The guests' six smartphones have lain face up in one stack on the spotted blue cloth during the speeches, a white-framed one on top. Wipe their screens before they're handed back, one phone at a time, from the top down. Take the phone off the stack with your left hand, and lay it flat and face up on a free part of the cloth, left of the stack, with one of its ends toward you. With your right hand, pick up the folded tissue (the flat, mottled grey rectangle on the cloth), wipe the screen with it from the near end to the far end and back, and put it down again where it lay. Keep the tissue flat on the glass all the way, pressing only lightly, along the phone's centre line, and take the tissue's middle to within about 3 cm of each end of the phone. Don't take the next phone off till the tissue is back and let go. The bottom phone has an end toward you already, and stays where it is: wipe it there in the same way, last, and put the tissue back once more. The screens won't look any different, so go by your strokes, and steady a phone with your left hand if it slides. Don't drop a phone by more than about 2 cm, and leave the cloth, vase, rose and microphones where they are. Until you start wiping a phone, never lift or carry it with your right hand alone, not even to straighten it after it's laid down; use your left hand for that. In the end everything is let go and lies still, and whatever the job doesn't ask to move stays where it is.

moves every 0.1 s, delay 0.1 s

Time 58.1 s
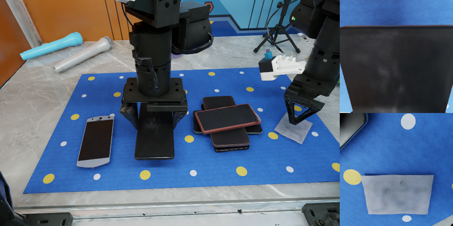C544 R572582330502600496566502575093 L490578316496600497600504502073

R502522498 L466496490503500496490
R503521494498500497500 L476493494503501497490
R503514494498501497500 L489505499503501497490
R504507496 L499516502503502497490
R505505495 L498525502502501498490
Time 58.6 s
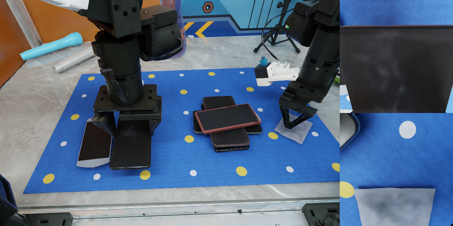C544 R572587331502600498566500575093 L479582312497600497600503503073

R505505493498501498500 L500521504503501497490
R505505493498501498500 L505513507504501496490
R504505493498501498500 L507511508504501496490
R504503495 L507509508503501497490
R502501497 L506509506502501498490
